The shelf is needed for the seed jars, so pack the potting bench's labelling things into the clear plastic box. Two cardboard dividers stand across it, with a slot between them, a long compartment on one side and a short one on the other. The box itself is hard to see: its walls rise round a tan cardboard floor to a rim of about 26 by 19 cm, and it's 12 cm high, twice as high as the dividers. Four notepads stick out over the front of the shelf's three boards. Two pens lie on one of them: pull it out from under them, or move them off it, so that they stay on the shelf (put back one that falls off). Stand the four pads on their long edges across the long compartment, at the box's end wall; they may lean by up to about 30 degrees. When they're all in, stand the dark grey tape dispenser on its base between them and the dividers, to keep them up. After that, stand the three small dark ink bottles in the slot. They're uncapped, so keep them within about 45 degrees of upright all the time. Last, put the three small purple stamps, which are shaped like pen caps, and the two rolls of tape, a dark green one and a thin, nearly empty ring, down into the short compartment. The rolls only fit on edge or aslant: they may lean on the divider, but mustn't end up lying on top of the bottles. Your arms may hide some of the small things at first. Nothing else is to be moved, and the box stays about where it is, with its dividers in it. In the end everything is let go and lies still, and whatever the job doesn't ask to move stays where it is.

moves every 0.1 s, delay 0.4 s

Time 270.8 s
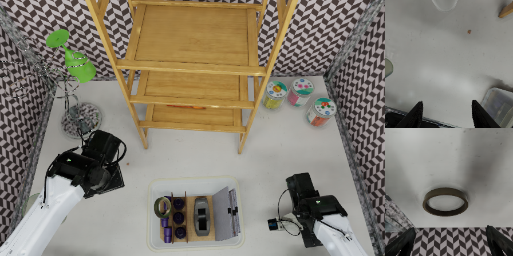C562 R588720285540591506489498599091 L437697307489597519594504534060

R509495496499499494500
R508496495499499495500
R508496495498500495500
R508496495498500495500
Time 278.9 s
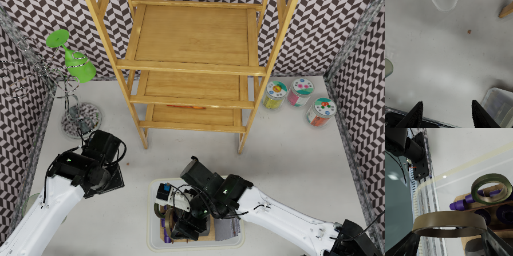C562 R485702280439575474515543589078 L437697307489597519594504534060

R483502497498500505500
R484502497499500505500
R485501497499500505500
R488499497499500504500
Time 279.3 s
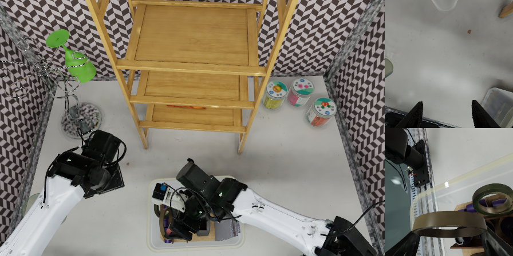C562 R482704280435572475516545588078 L437697307489597519594504534060

R489497497499499503500
R491497497
R492497496
R492496496
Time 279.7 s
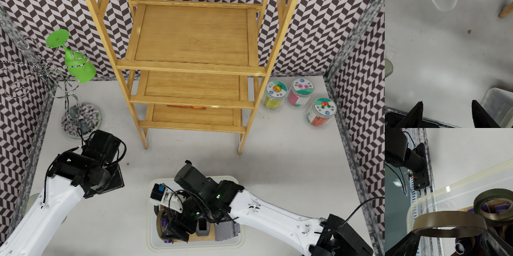C562 R480706280433570475515546587078 L437697307489597519594504534060

R492496496
R493496497
R494496500
R496495502
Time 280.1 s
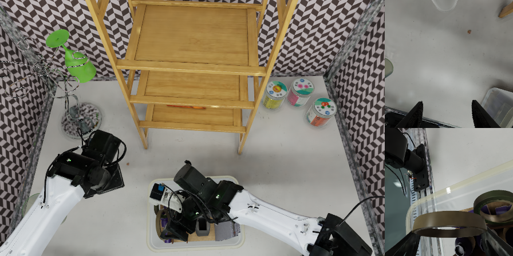C562 R479706280433570474515547587078 L437697307489597519594504534060

R497495502
R497496502
R499497501
hold
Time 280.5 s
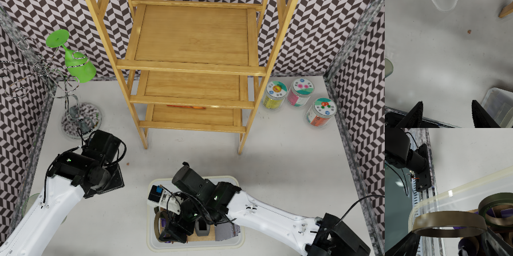C562 R478706279433569473514548587078 L437697307489597519594504534060

hold
hold
R500506499
R501511499
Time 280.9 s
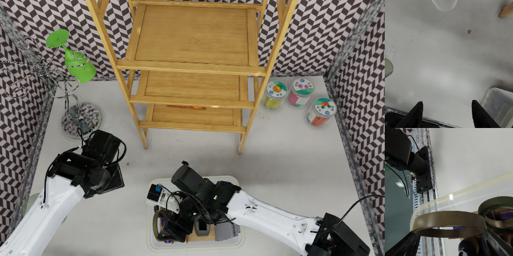C562 R477705280432568473514548587078 L437697307489597519594504534060

R501512499
R503517498
R504520497
R505521496
R504518497
R504517497
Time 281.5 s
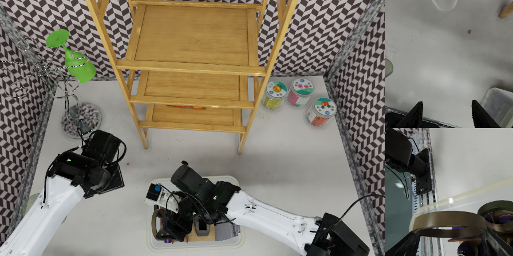C562 R476705280431567474513547588078 L437697307489597519594504534060

R503517497
R504519497
R505519496
R505518496
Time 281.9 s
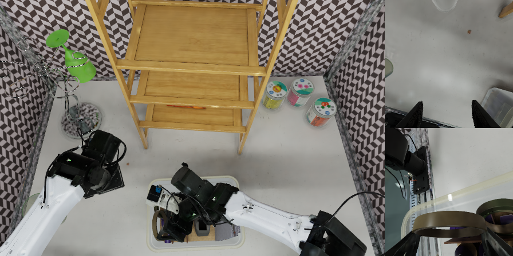C562 R476708280431568474513547588078 L437697307489597519594504534060

R505517497
R506517497499500497500
R506517497499500497500
R506517496499500497500
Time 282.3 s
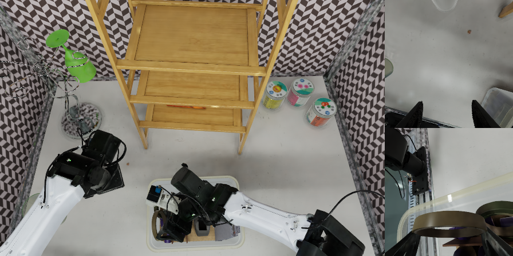C562 R476709280430567474512547588078 L437697307489597519594504534060

R506517496498500496500
R507517497498500496500
R508517497498500495500
R508516497498500495500
